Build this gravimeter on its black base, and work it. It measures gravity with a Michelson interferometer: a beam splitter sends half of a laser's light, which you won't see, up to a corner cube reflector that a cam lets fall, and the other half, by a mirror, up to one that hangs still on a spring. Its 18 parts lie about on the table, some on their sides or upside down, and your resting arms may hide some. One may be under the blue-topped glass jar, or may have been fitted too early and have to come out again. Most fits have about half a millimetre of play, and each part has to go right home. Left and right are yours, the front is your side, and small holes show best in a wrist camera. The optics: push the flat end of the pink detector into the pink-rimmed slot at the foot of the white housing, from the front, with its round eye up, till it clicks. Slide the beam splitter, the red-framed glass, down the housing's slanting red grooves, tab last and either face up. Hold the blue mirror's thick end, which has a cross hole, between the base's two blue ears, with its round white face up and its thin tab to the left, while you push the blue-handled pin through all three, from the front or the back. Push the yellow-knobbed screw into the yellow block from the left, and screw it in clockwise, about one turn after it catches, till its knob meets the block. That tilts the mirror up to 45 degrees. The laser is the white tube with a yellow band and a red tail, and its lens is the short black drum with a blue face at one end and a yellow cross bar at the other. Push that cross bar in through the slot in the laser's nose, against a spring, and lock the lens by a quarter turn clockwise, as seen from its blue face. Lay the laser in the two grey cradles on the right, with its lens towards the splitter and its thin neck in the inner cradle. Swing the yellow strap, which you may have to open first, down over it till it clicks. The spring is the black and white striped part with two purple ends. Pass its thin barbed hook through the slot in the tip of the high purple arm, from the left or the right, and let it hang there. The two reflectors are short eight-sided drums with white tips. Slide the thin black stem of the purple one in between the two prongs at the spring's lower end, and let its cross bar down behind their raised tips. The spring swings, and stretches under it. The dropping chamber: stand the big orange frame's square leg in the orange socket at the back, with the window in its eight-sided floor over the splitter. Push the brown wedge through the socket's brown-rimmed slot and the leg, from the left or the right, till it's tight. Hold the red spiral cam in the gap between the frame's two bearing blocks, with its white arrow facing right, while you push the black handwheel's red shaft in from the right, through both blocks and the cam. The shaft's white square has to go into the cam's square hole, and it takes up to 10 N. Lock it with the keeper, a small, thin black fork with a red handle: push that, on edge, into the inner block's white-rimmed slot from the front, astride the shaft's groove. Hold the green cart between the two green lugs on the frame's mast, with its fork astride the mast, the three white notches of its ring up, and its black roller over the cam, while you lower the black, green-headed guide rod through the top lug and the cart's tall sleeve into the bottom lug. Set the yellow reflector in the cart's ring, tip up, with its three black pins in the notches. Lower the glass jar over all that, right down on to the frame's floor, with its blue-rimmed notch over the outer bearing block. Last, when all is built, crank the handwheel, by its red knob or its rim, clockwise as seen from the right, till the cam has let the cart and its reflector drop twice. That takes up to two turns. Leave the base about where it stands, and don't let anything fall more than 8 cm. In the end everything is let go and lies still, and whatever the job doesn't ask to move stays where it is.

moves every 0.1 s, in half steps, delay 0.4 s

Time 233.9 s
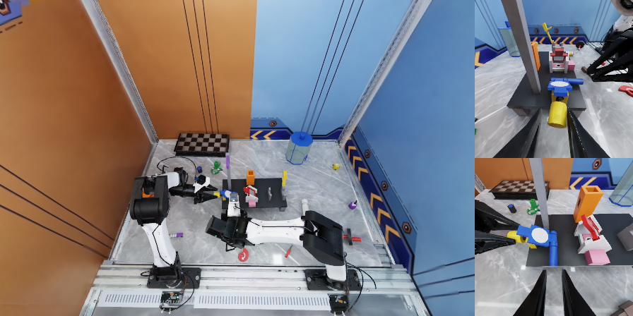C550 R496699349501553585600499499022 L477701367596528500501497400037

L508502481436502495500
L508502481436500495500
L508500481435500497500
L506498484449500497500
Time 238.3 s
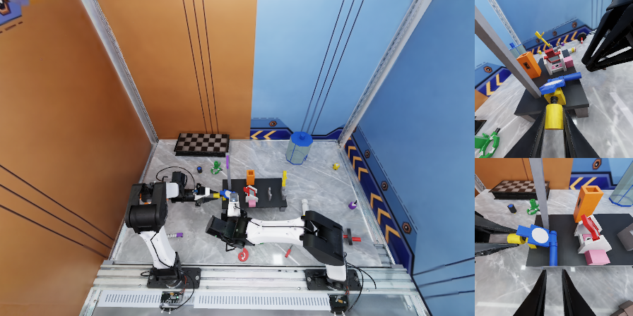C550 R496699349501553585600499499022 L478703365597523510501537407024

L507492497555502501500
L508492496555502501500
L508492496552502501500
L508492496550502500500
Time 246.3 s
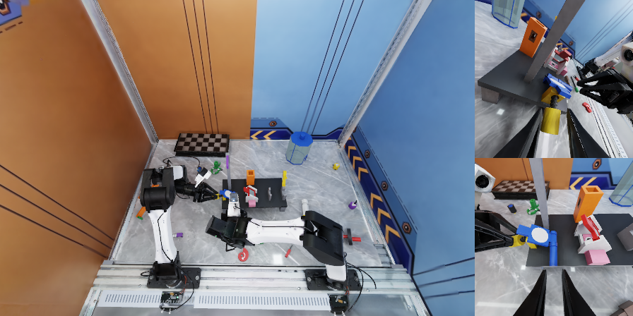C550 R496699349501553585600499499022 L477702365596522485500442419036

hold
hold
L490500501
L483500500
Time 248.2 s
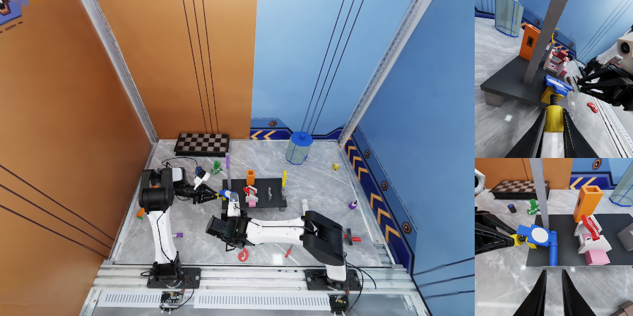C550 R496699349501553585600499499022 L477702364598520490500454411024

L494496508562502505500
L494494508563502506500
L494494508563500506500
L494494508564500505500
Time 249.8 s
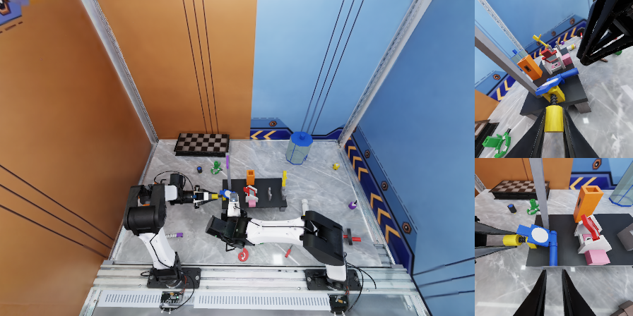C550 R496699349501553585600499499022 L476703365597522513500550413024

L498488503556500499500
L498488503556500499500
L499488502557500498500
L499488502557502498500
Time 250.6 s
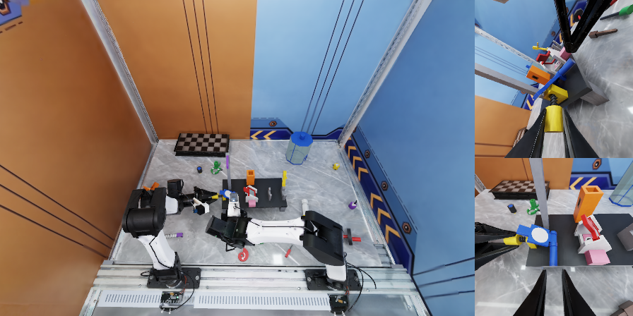C550 R496699349501553585600499499022 L476703365596514523500585447023

L498488499556500499513
L492484504538498501509
L487466515528494502500
L487462515521494502500
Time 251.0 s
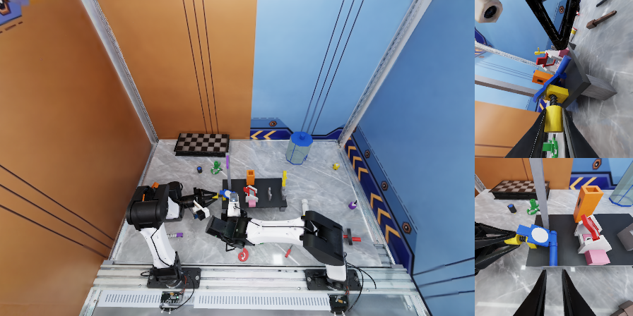C550 R496699349501553585600499499022 L476704366597508525500594467025

L490466515521496502500
L491470513518496502500
L491472513518496502500
L490470515521494502500
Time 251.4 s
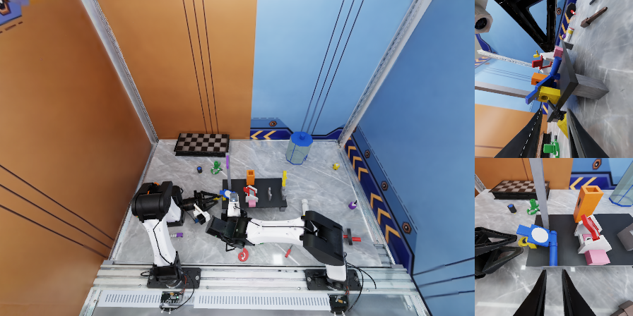C550 R496699349501553585600499499022 L477706364597506524501596473036

L492470516522494503500
L490474515521494502500
L491480513516496501500
L493488510509496501500
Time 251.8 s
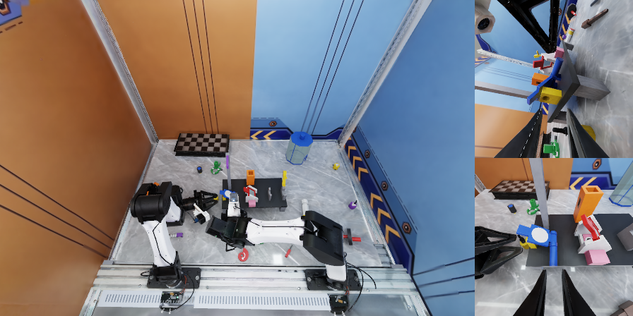C550 R496699349501553585600499499022 L477705364597506524501596473036

L497494508
L499498504
hold
hold
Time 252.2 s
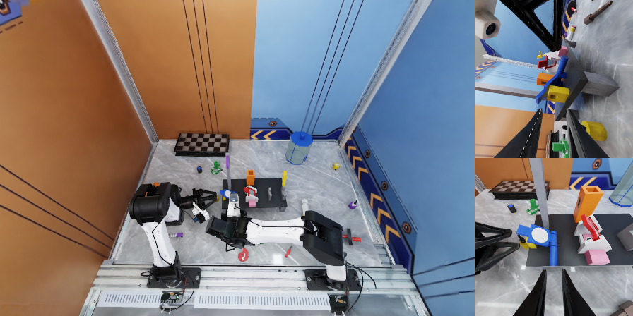C550 R496699349501553585600499499022 L476702365597505525500598480036

hold
hold
hold
hold
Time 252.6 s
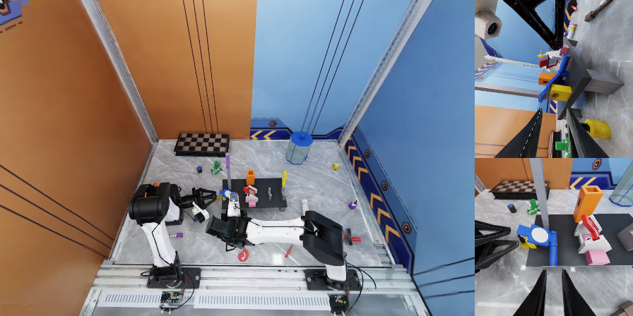C550 R496699349501553585600499499022 L476702366596504526500598482036

L501502498486500500500
L501502498471500500500
L501502498462500499500
L501506498457502500500
L503516492450502500500
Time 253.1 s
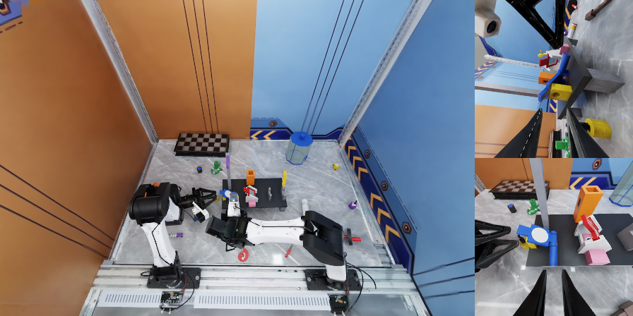C550 R496699349501553585600499499022 L475702366596505527500598481036

L505518489447504500500
L506518484445504499500
L506518484445504499500
L507516483445502499500
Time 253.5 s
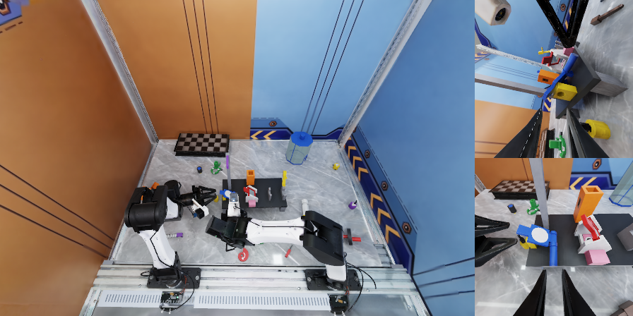C550 R496699349501553585600499499022 L475700367596508526501594467036

L508514481445502499500
L508510481448504499500
L507508483448504499500
L505506482448504499500
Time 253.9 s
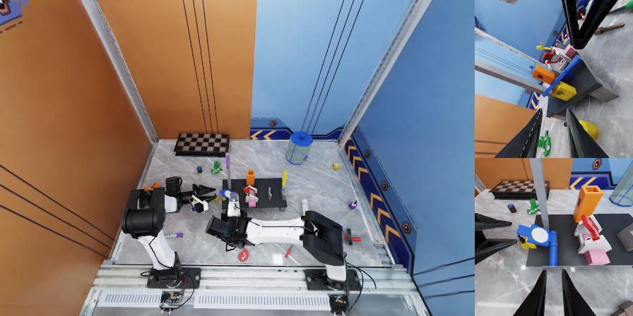C550 R496699349501553585600499499022 L475701368596514523501584445036

L506510480446504497500
L507512478445504496500
L507516478445504496500
L507518478442504497500
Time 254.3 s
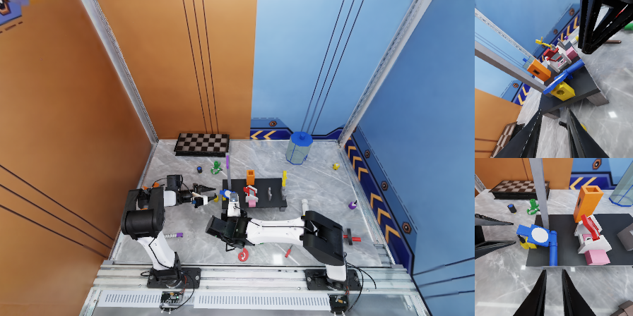C550 R496699349501553585600499499022 L475701368596520520501569427036

L508518477442504497500
L508516477442504497500
L508514477443504495500
L508514477443504495500
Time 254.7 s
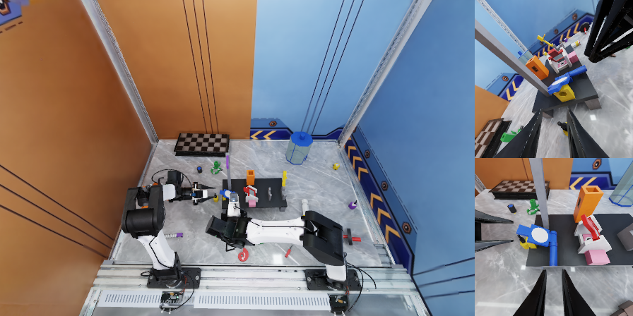C550 R496699349501553585600499499022 L475700368596524515501552415036

L508512477443504495500
L508512477440504496500
L508510477440504496500
L510510475440502496500
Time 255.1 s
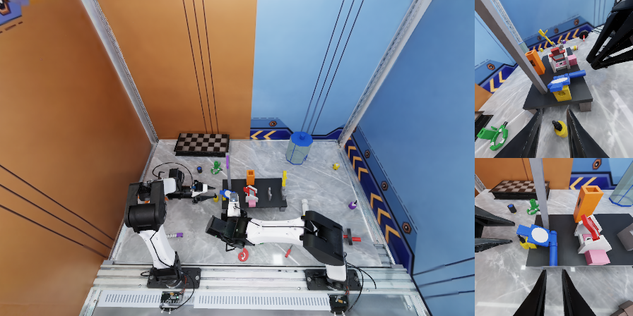C550 R496699349501553585600499499022 L474701368596526510501530405036

L510508475441502494500
L511506476440502496500
L511506481440502496500
L510506478438502495500
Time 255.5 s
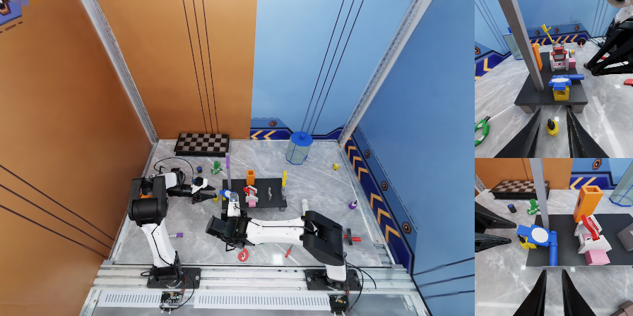C550 R496699349501553585600499499022 L474701368596528503501507400036

L510504478438502495500
L510504478436502495500
L510502478436502495500
L512502479436502495500
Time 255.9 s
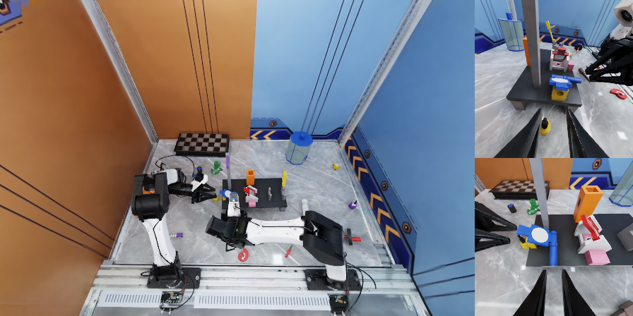C550 R496699349501553585600499499022 L474701367596527497502485401036

L510502478436502495500
L512502479450502495500
L511500481463502497500
L511498481473502497500
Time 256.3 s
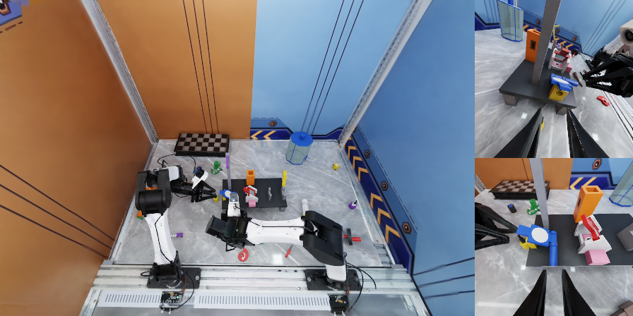C550 R496699349501553585600499499022 L474702367596525491502463407036

L510500485481502497500
L509502487483502496500
L511502488485502497500
L509502490488502497500
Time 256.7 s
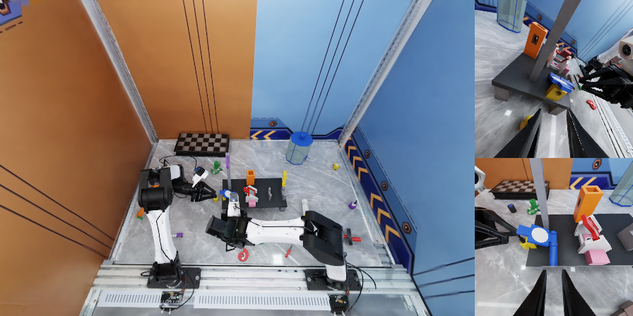C550 R496699349501553585600499499022 L474702366596523487501448415036

L506500494492502497500
hold
hold
hold
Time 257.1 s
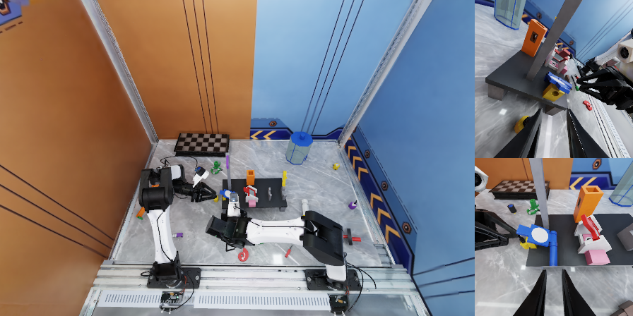C550 R496699349501553585600499499022 L475702365596522485501443418036

hold
hold
L498500503501498498494
L495500504501496498494
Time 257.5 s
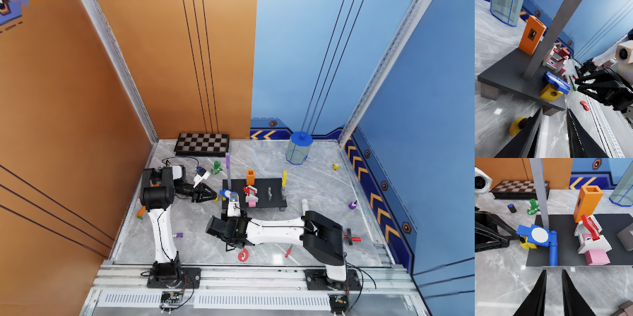C550 R496699349501553585600499499022 L475702364596521484499440420036

L498498503501498498488
L504498501500500500488
L506498499510500499488
L504498501520500499489
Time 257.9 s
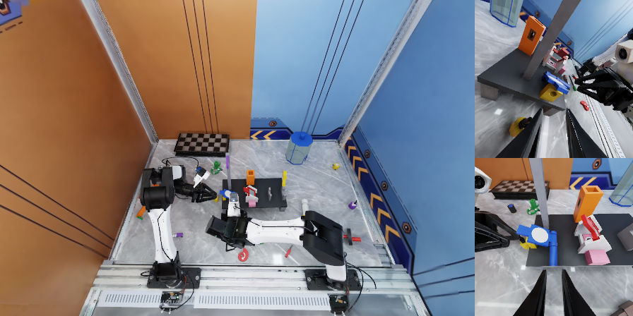C550 R496699349501553585600499499022 L475702364596521484499441419032

L504498501533498498491
L503496499543500500493
L503490502553500500495
L503486507559500501500
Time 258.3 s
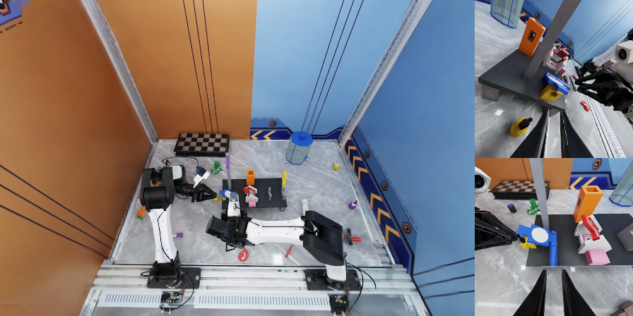C550 R496699349501553585600499499022 L476702364597520484499442419015

L500488507560498500500
L499490509560498500500
L499490512560498500500
L498490513560498500500
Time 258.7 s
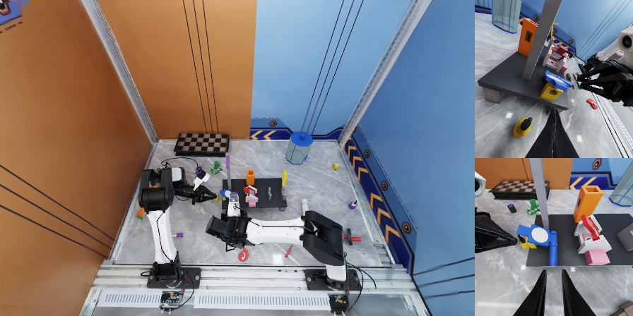C550 R496699349501553585600499499022 L476703363597522488499454411000

L498488513560498500500
L500486514562498498500
L500486514563498499500
L500484514563498499500
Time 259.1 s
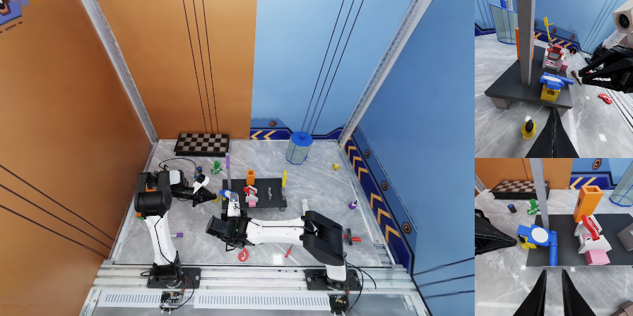C550 R496699349501553585600499499022 L476703363597525493500475403000

L499484516563498499500
L500482517562498498500
L500482517562500498500
L499482516562500498500
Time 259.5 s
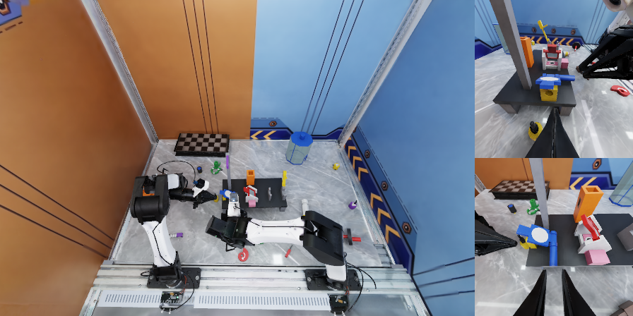C550 R496699349501553585600499499022 L476704363597526499500498400000

L499480516563500499500
L500480514564498498500
L500478514564498498500
L499476519564500498500
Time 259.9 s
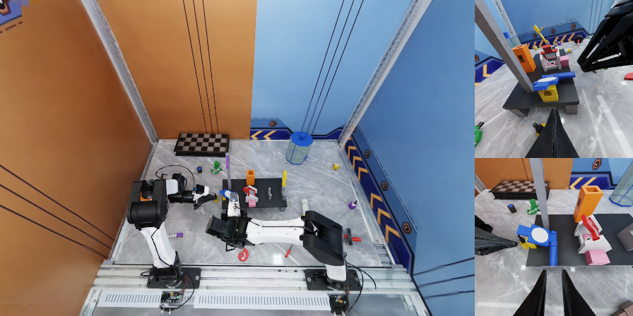C550 R496699349501553585600499499022 L476704363596526505500521402000

L498474521564500498500
L499472519564500498500
L499472512564500498500
L500470514564500498500
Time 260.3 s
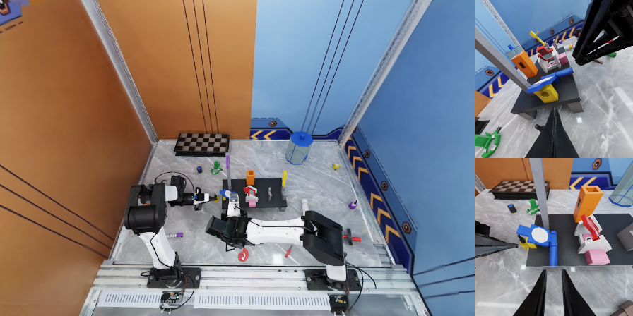C550 R496699349501553585600499499022 L476705362596524511500544410000

L499468516566500499500
L499468516566500499500
L500468514566500499500
L498470513564500498500
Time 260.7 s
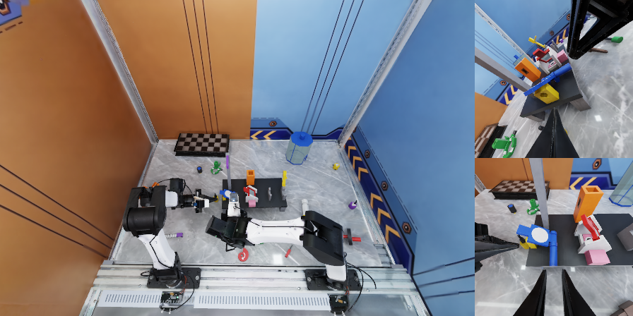C550 R496699349501553585600499499022 L477706363597520516500563422000

L499474512563500499500
L499478512560498500500
L499476509560498500500
L499474509563498499500
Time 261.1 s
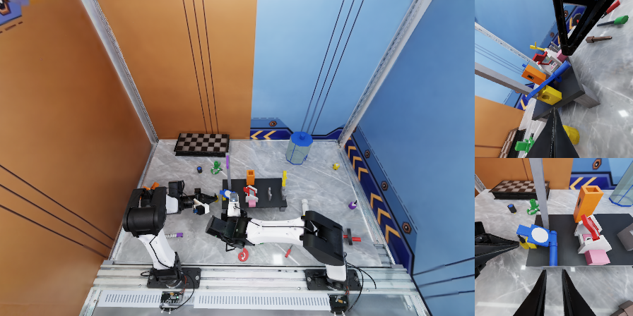C550 R496699349501553585600499499022 L477705364597516520500580440000

L497474508560498500536
L498472506560498500536
L493470507540496501521
L490470508522494500500
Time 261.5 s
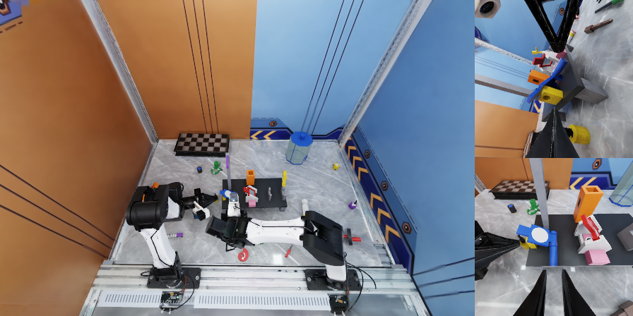C550 R496699349501553585600499499022 L477705364597510523500592460000

L491470506510494499500
L491474506507494500500
L491474506509496501500
L491476506509494501500
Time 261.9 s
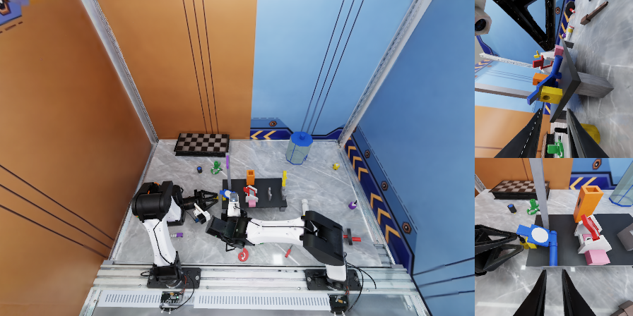C550 R496699349501553585600499499022 L477705365597505524500598478036

L491476506512494501500
L491476506512494501500
L492478504512496501500
L495484504507496500500
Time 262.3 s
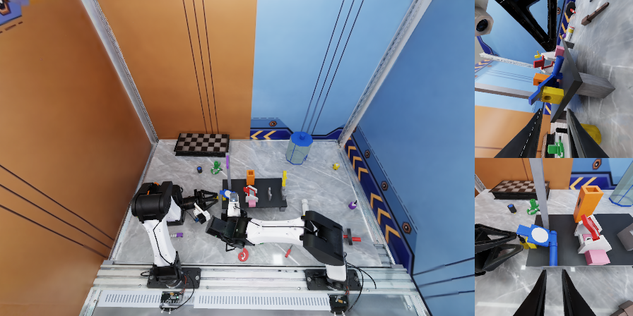C550 R496699349501553585600499499022 L477705365597506524500597477036

L498492503
hold
hold
L499504502
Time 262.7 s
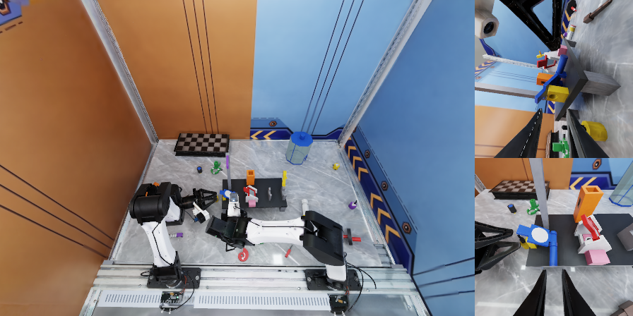C550 R496699349501553585600499499022 L476702366597505525500598481036

L499504502
L499504502
hold
hold
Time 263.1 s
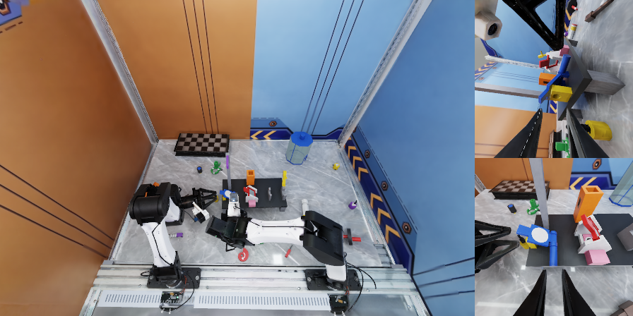C550 R496699349501553585600499499022 L476701366596504526501598482036

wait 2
L500504500486500500500
L500504500471500500500
L500500500461500500500
L501494503460502499500
L503500499457502500500
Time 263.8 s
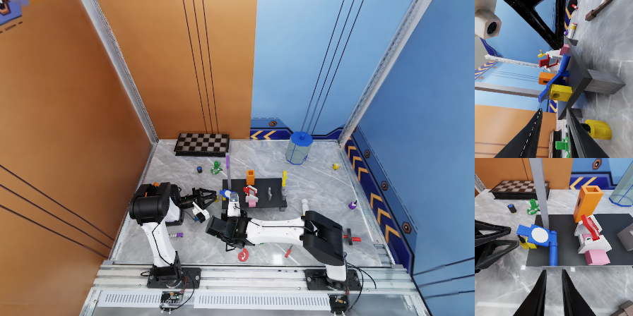C550 R496699349501553585600499499022 L476702366596504527501598481036

L506508494451504501500
L506508492450504500500
L506504492450504500500
L507504490450504500500
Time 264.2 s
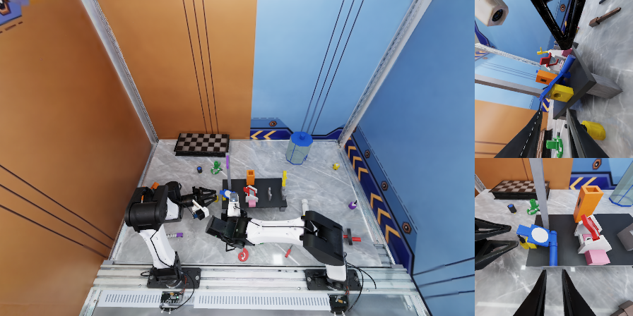C550 R496699349501553585600499499022 L476701366596509526501594466036

L506502487450504500500
L507500486451504498500
L507496486451504498500
L507496486451504498500
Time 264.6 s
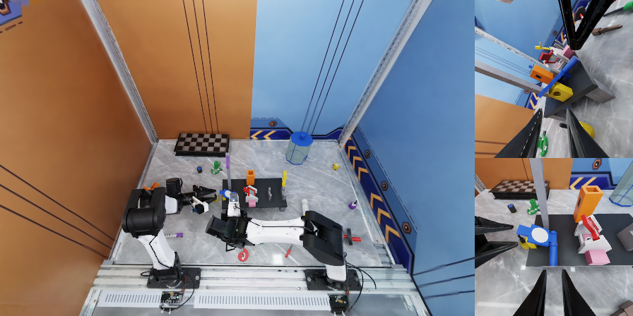C550 R496699349501553585600499499022 L475702367596515523501583444036

L509494487452504499500
L507496486451504498500
L508500484449504497500
L508504484447504496500
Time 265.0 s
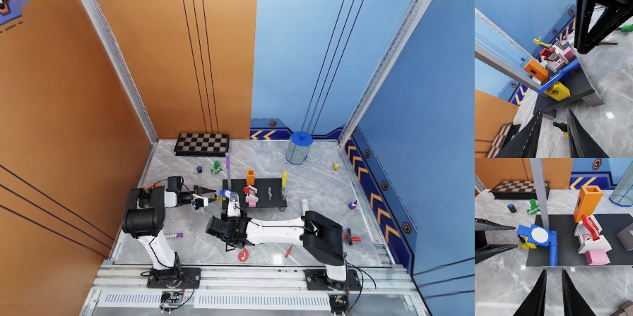C550 R496699349501553585600499499022 L475703367596520519501567426036

L508506481445504496500
L507504483445504496500
L508500484447504496500
L510500482447504496500
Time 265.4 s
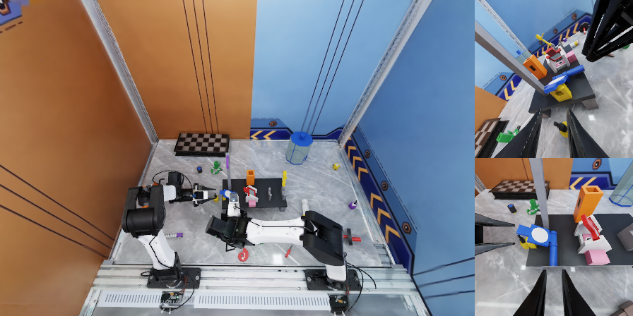C550 R496699349501553585600499499022 L475701367596524515501551414036

L508500481446504495500
L508500481445502496500
L508498484445502496500
L510496482445502496500
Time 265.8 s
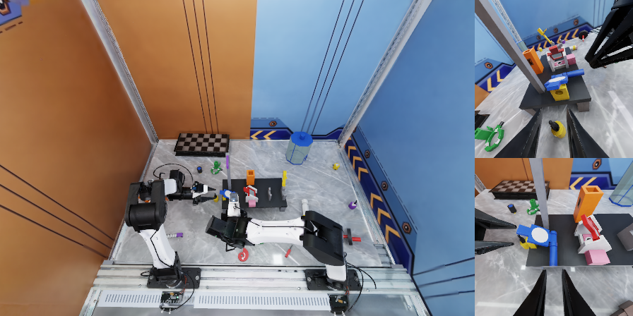C550 R496699349501553585600499499022 L475702367596526509501529404036

L510496485445502496500
L510496482443502495500
L510494482443502495500
L510494482441502494500
